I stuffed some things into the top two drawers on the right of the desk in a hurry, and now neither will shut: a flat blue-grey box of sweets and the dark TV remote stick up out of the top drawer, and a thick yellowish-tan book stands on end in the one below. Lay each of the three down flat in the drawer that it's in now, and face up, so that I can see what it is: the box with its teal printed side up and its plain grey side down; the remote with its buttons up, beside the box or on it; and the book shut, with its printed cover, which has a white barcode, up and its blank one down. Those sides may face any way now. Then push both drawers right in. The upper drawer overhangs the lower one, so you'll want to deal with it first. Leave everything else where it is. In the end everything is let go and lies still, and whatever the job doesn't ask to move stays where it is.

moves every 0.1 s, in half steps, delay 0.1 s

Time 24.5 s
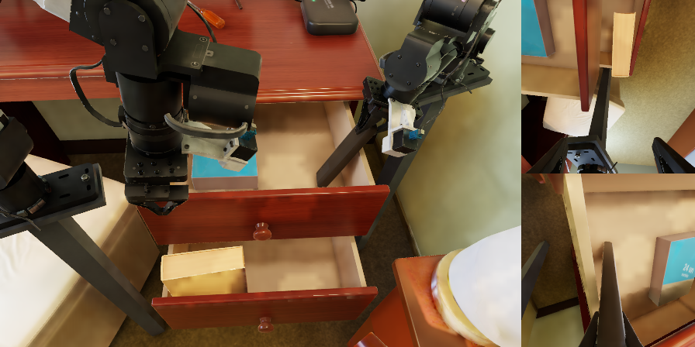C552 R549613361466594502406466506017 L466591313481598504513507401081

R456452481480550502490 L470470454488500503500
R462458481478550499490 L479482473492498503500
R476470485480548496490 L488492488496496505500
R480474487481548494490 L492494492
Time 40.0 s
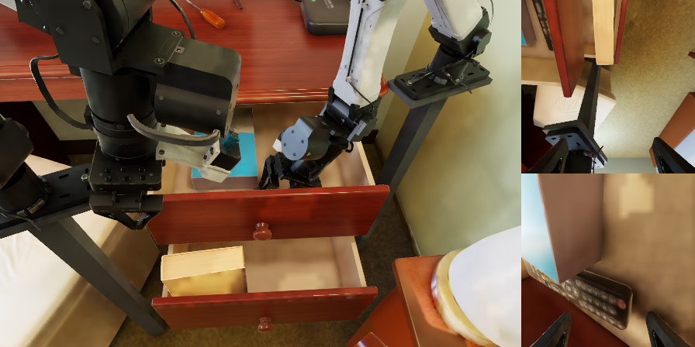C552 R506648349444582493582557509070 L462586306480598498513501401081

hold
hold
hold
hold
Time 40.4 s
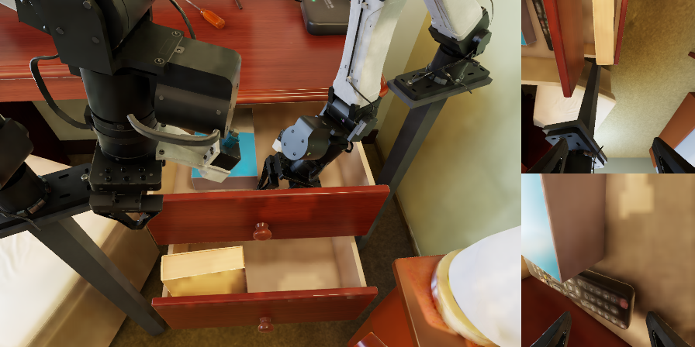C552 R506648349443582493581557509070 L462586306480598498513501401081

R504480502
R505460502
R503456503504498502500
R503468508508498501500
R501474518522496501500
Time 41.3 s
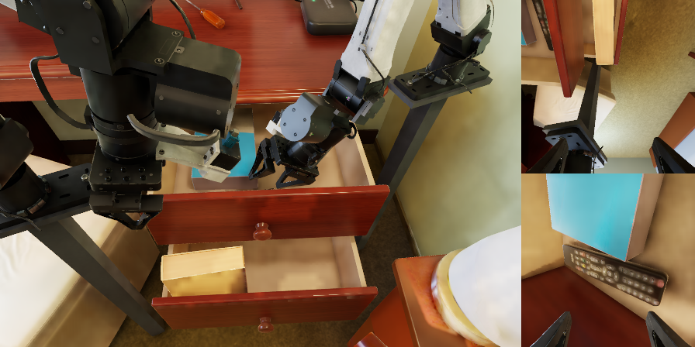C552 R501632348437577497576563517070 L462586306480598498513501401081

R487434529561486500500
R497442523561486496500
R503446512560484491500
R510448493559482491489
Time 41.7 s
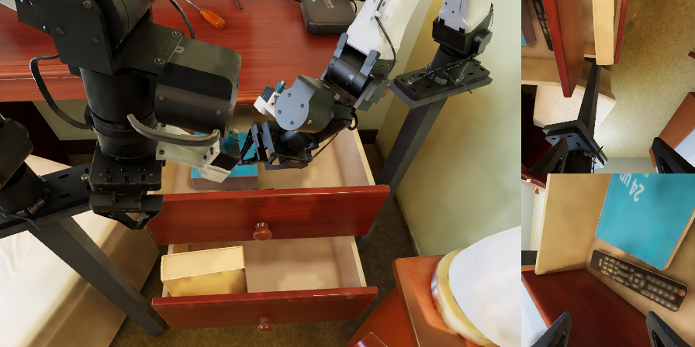C552 R496619348432573509570561537070 L462586306480598498513501401081

R513448475557480490489
R520460459552478490466
R525472452546478490472
R525488463540482489485
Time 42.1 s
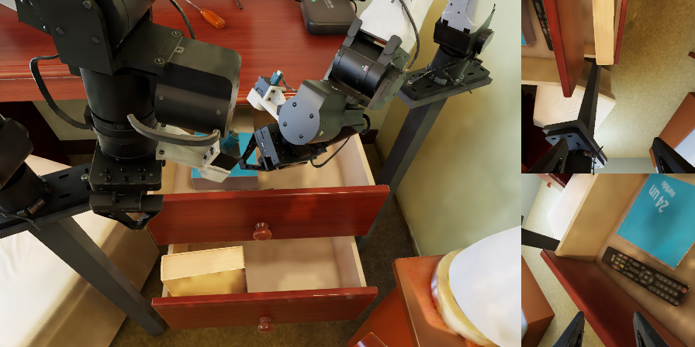C552 R496608338430570515565552556040 L462586306480598498513501401081

R528510462541484485474
R531532459542484483475
R532544466540484483489
R541562472546482481494
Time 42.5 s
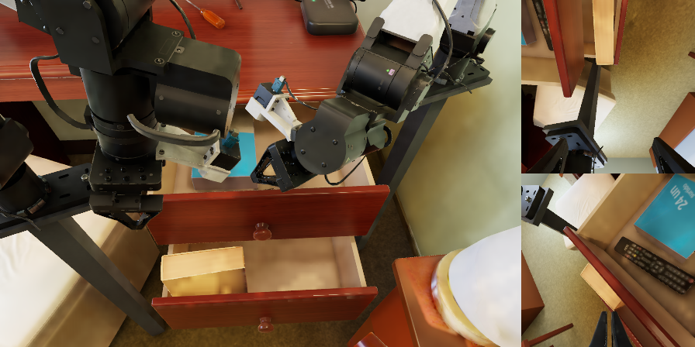C552 R499604324430570515558543570006 L462586306480598498513501401081

R541568476549482478494
R539574480553480479500
R542576488555478478500
R540574504560478478500
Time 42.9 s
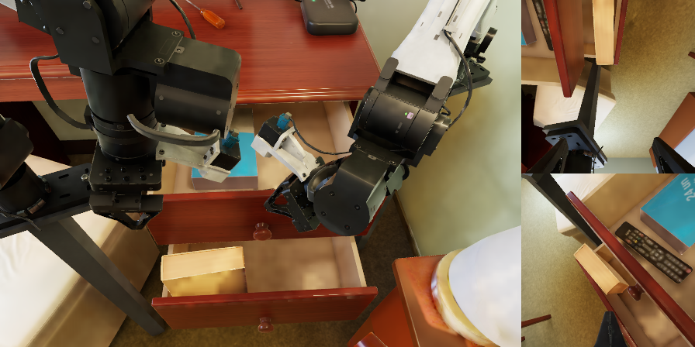C552 R504611316433572519552526582000 L462586306480598498513501401081

R532570512560480478500
R528566521560480478500
R525564528562480479500
R524562535562480479500
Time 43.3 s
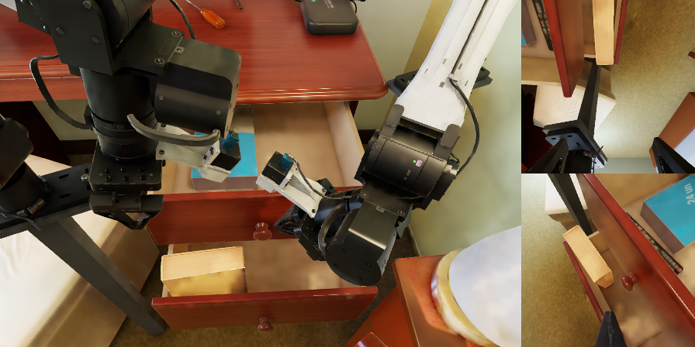C552 R507618312436572527544505590000 L462586306480598498513501401081

R523562538562480479500
R519560546557482479500
R516556548552486481500
R513550549547490483500
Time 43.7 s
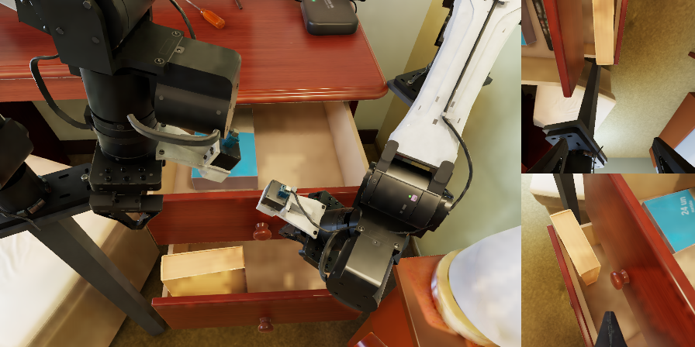C552 R509623314439571534536486592000 L462586306480598498513501401081

R510540542538492488500
R508538541531496489500
R507536540528498490500
R507540540527498492500
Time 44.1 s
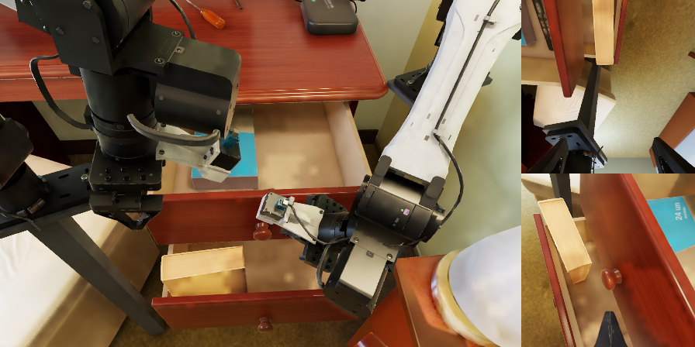C552 R509626316440570539532476592000 L462586306480598498513501401081

R506542542527498492500
R507542544528500490500
R506538542524500491500
R506532537521500492500
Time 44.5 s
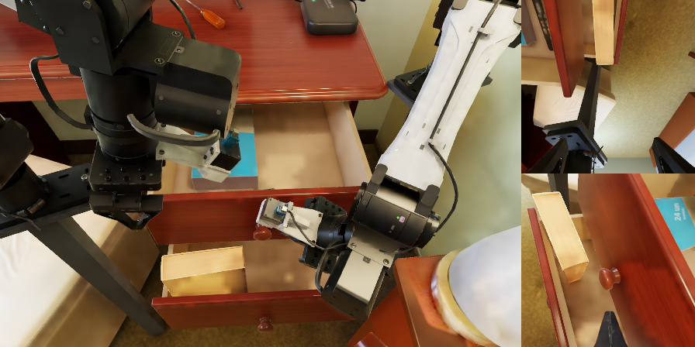C552 R509628316441569541530472591000 L462586306480598498513501401081

R506526535520500494500
R506526535519500495500
R506526535519500495500
R506526535519500495500
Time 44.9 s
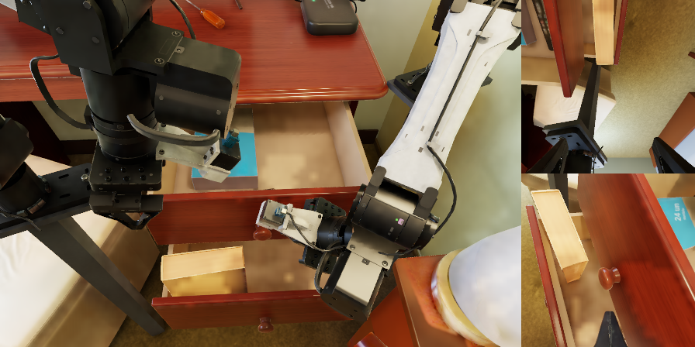C552 R509629317441569542530470591000 L462586306480598498513501401081

R508524532518502495500
R505518524513502495500
R501506513505502498500
R497496501
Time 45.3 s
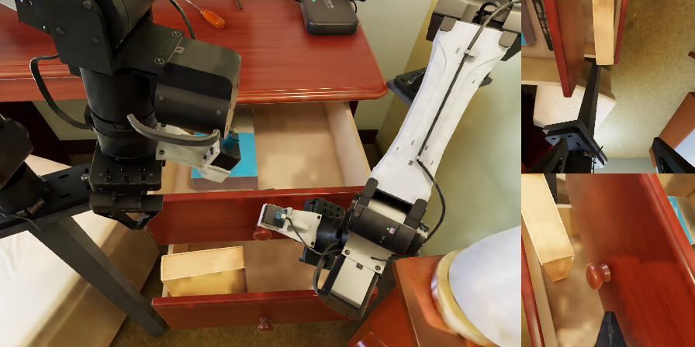C552 R511633321443567548529462588000 L462586306480598498513501401081

R496492494
R499494493
R498494495
R498494495
R498494495
R498494495
R498496495
R498496495
R498496495
R500496496
R500496496
R499496497
R499496497
R499496497
R499496497
R498496510
R499496522502502501500
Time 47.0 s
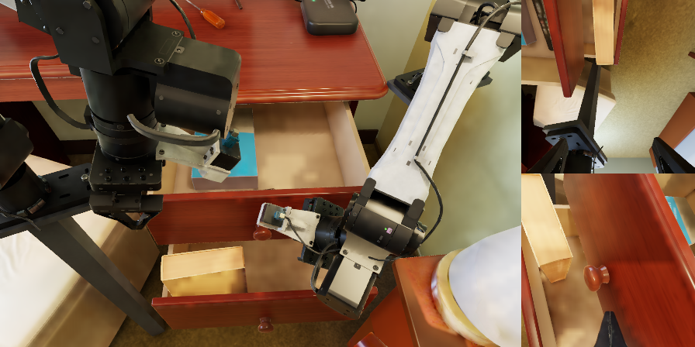C552 R510632321443567548530462588000 L462586306480598498513501401081

R499496537504502500500
R498498549507504499500
R497500562509504500500
R495498567511504500500
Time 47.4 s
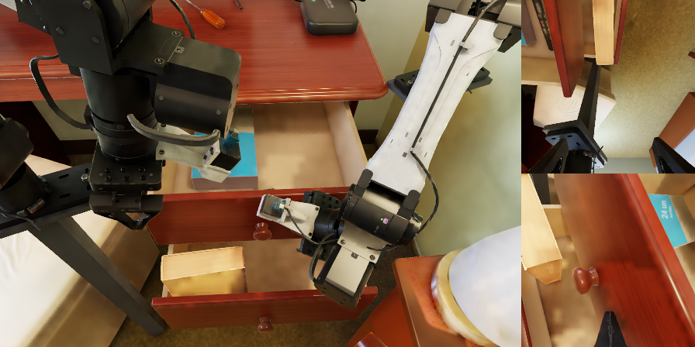C552 R510632326444567549531462587000 L462586306480598498513501401081

R494498578511504500500
R495498602518508499500
R493498626523510497500
R494498639528512495500
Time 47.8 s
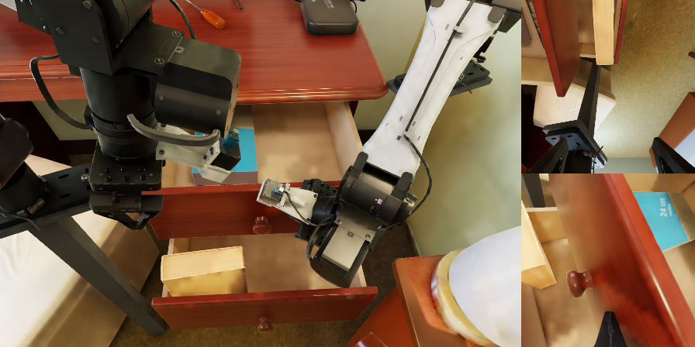C552 R510632332444567548534465587000 L462586306480598498513501401081

R495498622530510496500
R494498619529508498500
R496496618529506499500
R499494607525504498500
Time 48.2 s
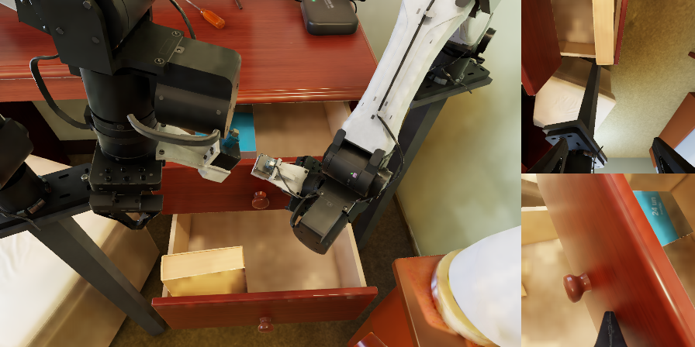C552 R509632347447564556538460583000 L462586306480598498513501401081

R500494611526506496500
R499494617528508497500
R500494609525506498500
R501494614527508499500
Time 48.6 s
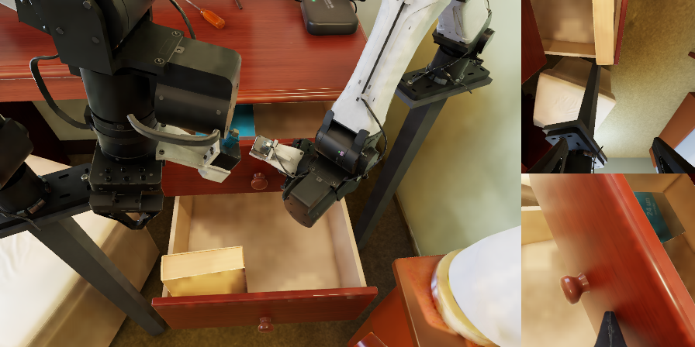C552 R508632361450561561542455579000 L462586306480598498513501401081

R502494616527508499500
R500494594523506497500
R501494592523504497500
R502494586521504496500
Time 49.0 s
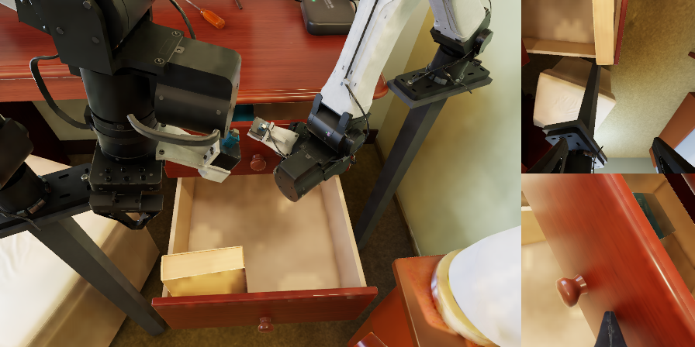C552 R508632372453558566545451575000 L462586306480598498513501401081

R504492571519502497500
R503492569519502497500
R505492563518502499500
R505492559516502498500
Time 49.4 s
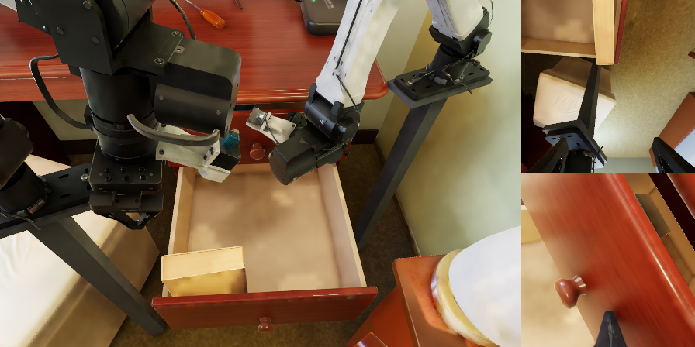C552 R507632381454556569546448572000 L462586306480598498513501401081

R504492550516502498500
R506492546514502497500
R505492544513502499500
R507494544512502499500
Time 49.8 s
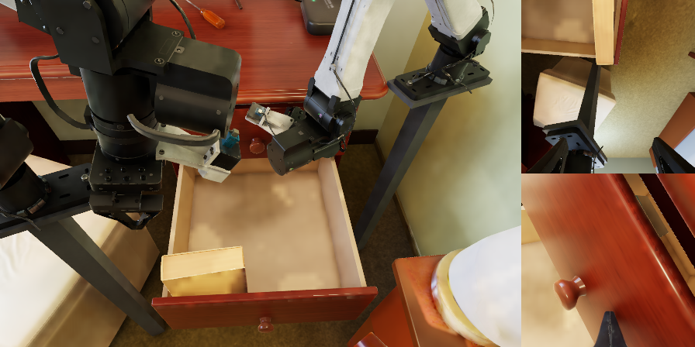C552 R507632384454555570546447572000 L462586306480598498513501401081

R507494544512502499500
R507494544512502499500
R507494544512502499500
R507494538512502499500
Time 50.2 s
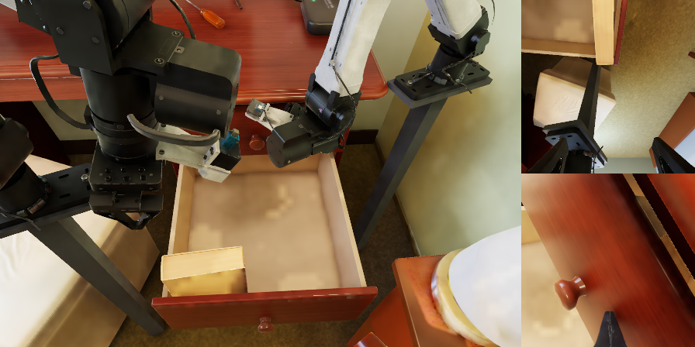C552 R507632387453555570545447572000 L462586306480598498513501401081

R507494538512504499500
R508494536512506497500
R510494537512506497500
R512494538512506497500
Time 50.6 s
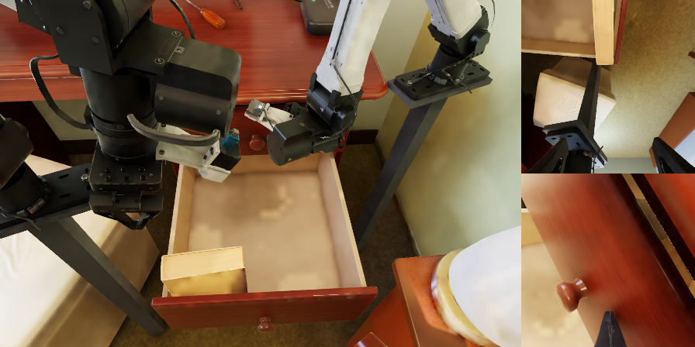C552 R506632387452555569545448573000 L462586306480598498513501401081

R512494538512506497500
R512494538512506497500
R512494538512506497500
R514494508512506497500
R514494478512508497500
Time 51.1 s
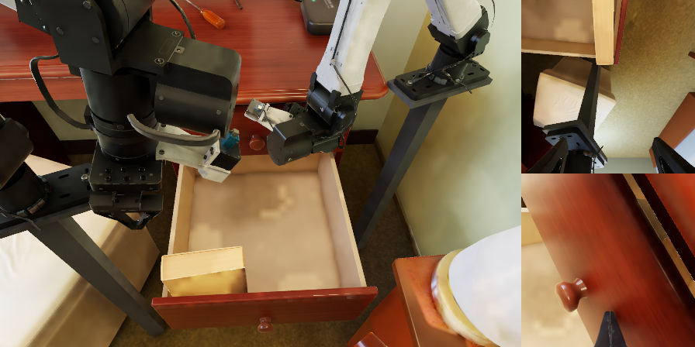C552 R506632387452555569545447572000 L462586306480598498513501401081

R515494471512506497500
R519498467508498492500 L504504502
R532510472505492483500 L506508501
R529504463499486473500 L517524501
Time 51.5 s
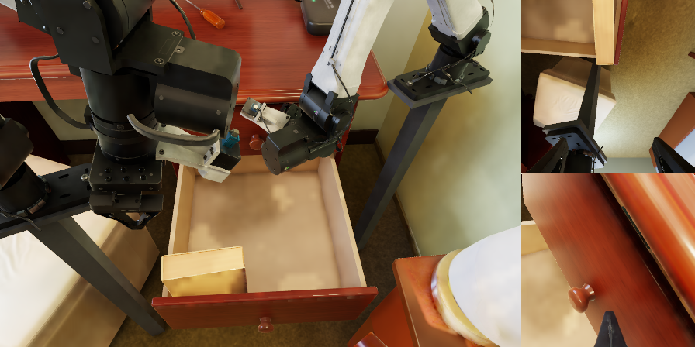C552 R505628383453552571547446570000 L462586306480598498513501401081

R519490443490480467500 L526538500501502498500
R506472431479476463500 L534558502
R497456427472474459500 L538568503
R496448444468474458500 L539578506
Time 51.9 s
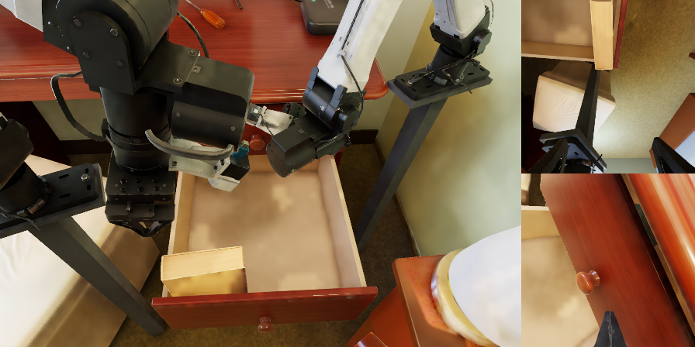C552 R505623376454561565535445576000 L465593306479598499512501401081

R500448454469474456500 L540582509
R504444471470476454540 L539586511501500494500
R504440482469476456540 L541588511501500492500
R510460482476480465525 L534564508501500492500
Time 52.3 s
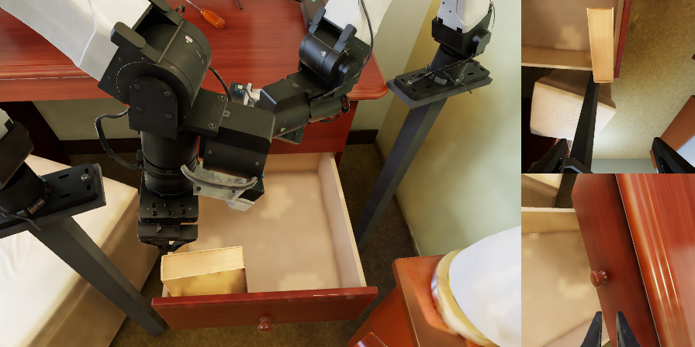C552 R502611372459576551520453586039 L469605307478598498513501401081

R515464496475480467540 L533568510501500492500
R517464505471482466540 L531574514501502492500
R515476500475484472525 L522564514
R512470507470488474516 L520568515
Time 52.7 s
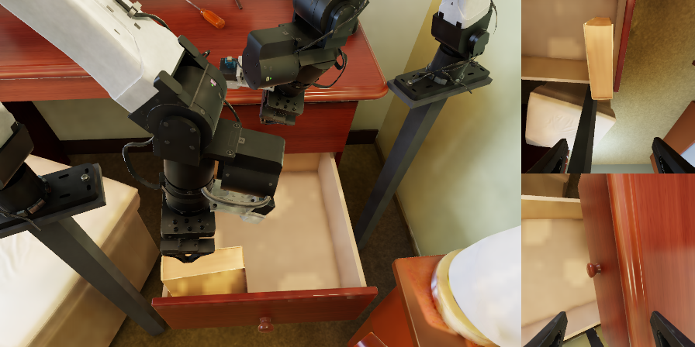C552 R503603377468585542512460591081 L473615307479598498513501401081

R517472505466486474514 L526570516501500492500
R526468511460484472506 L528586516502500490500
R527460518457486474500 L526596520502500490500
R520460515458486482500 L523590517502502490500
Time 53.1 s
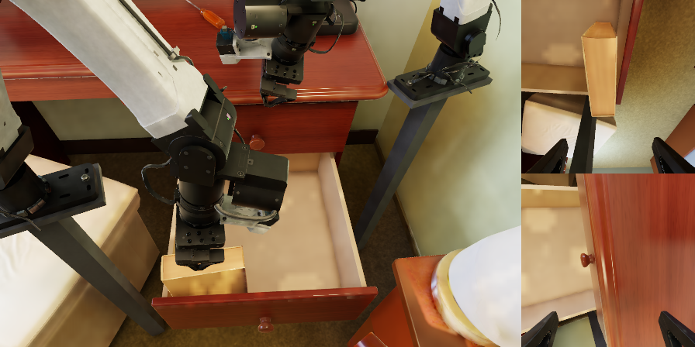C552 R505598383475592531509470595094 L475625308481598497513500401081

R515468505464488487500 L521580516502502490500
R511476496469488491500 L515566515501502492500
R506484485475488493500 L511550516503500493500
R502486481479490497500 L501542513503500497500
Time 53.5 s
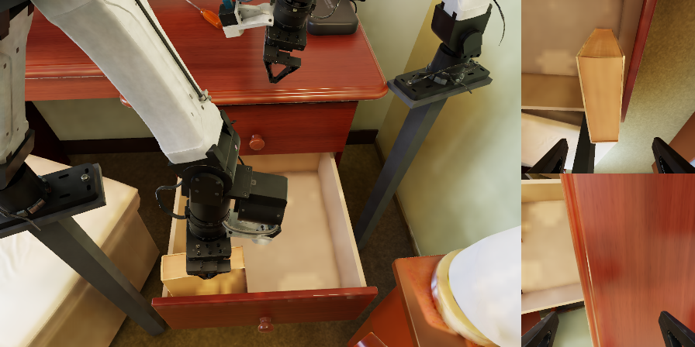C552 R507592390481596518508483598094 L477637309483599497513499401081

R496488479483490499500 L493536512504500502500
R494488480484492502500 L485534513
R491488481486492503500 L482530512504500506500
R491488481486494503500 L482526512
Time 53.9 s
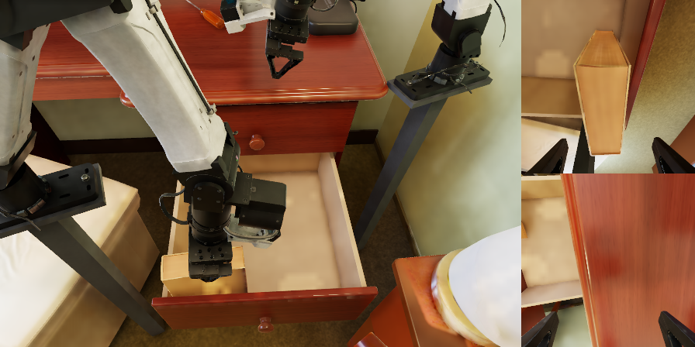C552 R508592391482597516507485599094 L476640310483598497513499401081

R491488481488494503500 L482526512504500506500
R491488481488494503500 L481526514504500506500
R491488481488494503500 L481524514504500506500
R492490479488494503500 L485518513
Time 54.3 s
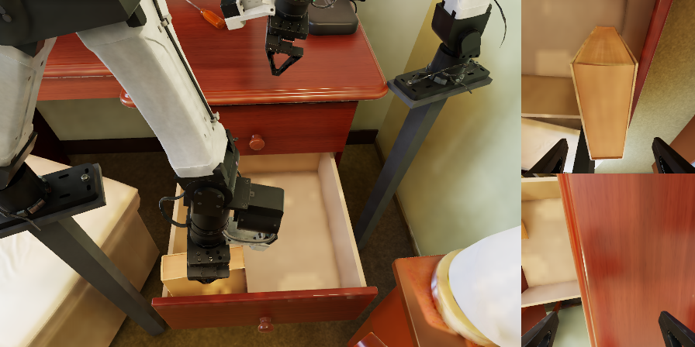C552 R508591392482597515508486599094 L475643310481598497513499401081

R491492476488494503500 L488514512
R490492474488492503500 L489512510
R490492474489492504500 L489512510
R492494474489492504500 L489512510
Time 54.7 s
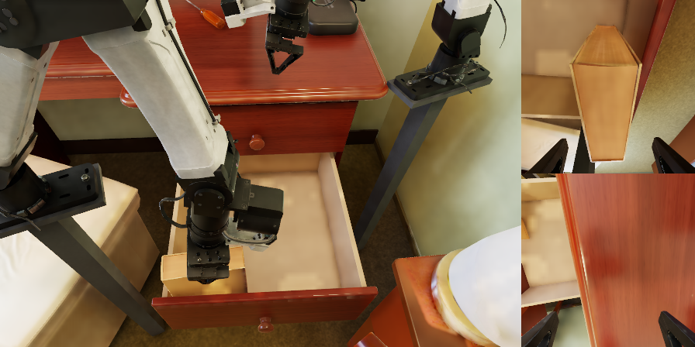C552 R508590392482597514508487599094 L475643310481598497514500401081

R492494479492494503500 L489508510
R491494485494496504500 L492504508
R493496490 L498502504
R496500494
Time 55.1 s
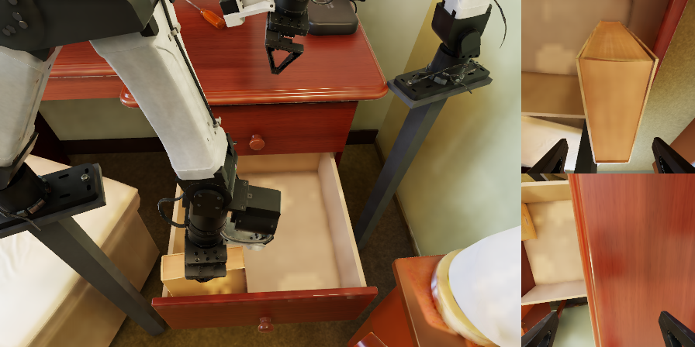C552 R507590391480598510506491599094 L473645311479598498514501401081

R497502497
hold
hold
hold
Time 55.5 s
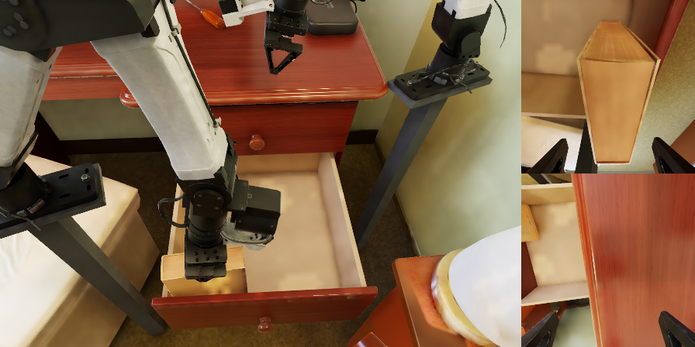C552 R507589390479597509506492600094 L473645311479598499513501401081

hold
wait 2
L497520497
L495538496
L494544493
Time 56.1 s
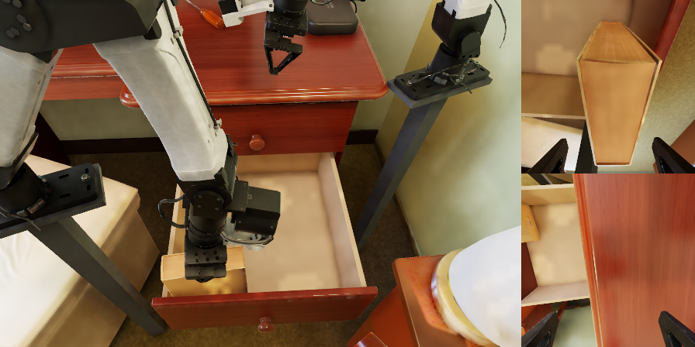C552 R506589390479597509506492600094 L473646311479598499513501401081

L496540494
L504532495
L505528493
L502524495
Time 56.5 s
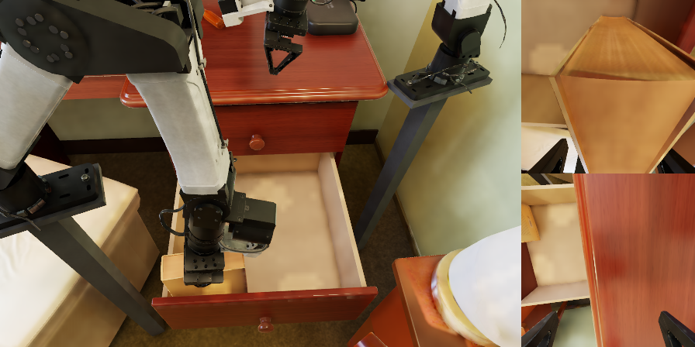C552 R506589390479597509506492600094 L471653312478598499513502401081

L502518495
L502516495
L502516495
L501518494
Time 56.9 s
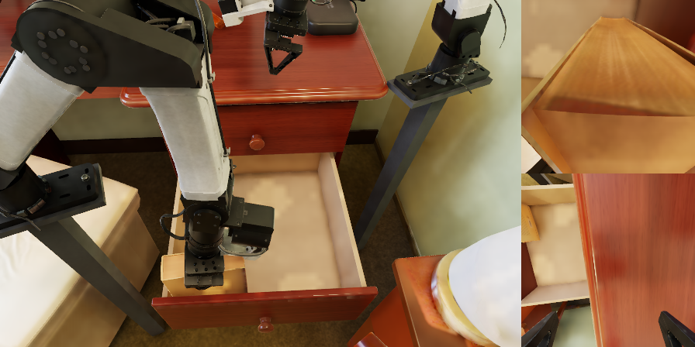C552 R506589390479597509506492599094 L471656312479598499513502401081

L501514494
L505508493499500497484
L507502494499500497484
L505500493499500497492
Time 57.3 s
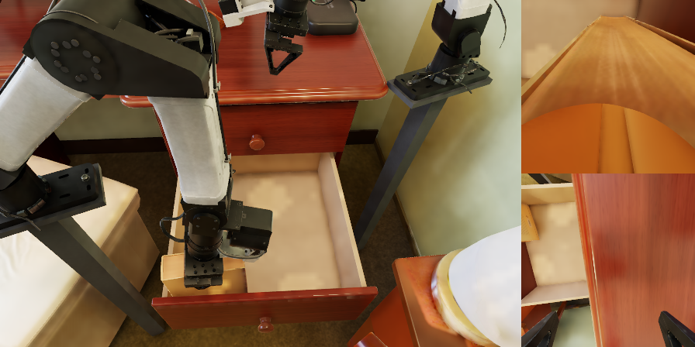C552 R507590390479597510506491599094 L470658312479598499513502401069

L503500493
L502500495
L501500494
L500500496500500500460
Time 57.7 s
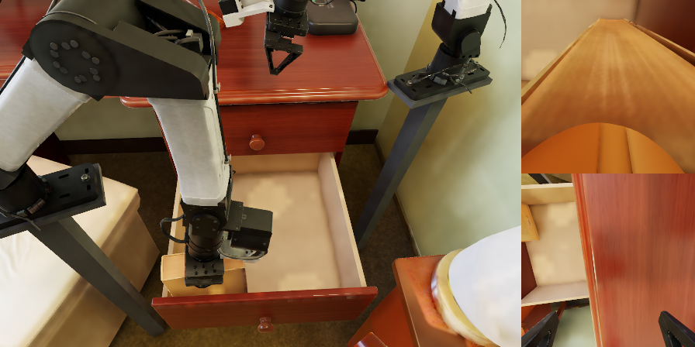C552 R507590390479597510506491599094 L471658311480598499513501401065

L499500497500500500460
L499500502500500500460
L499500502500500500460
L499500502500500500460
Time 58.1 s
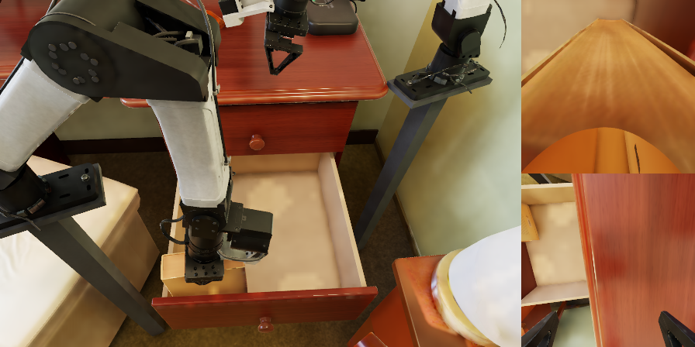C552 R507590390479597510506491599094 L471658311480598498513501401048

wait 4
L506488507504502502490
L511476514506506501490
L518462530514512504490
L526448546522518505490
L544422569534522508490
L561400590543526506490
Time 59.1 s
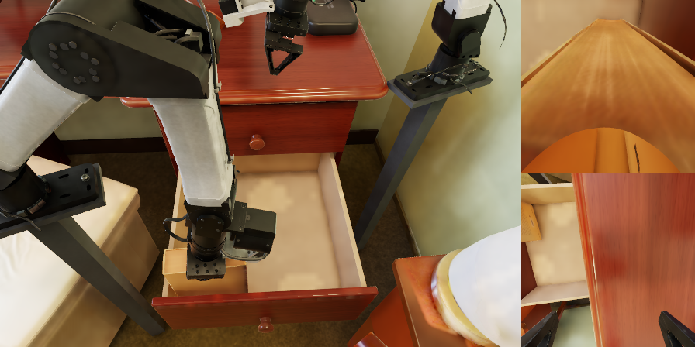C552 R507590390479597510506491599094 L473656314478597506506508401048

L572404599552516501490
L571420603559506495490
L547442601563500497490
L521458601566498503490
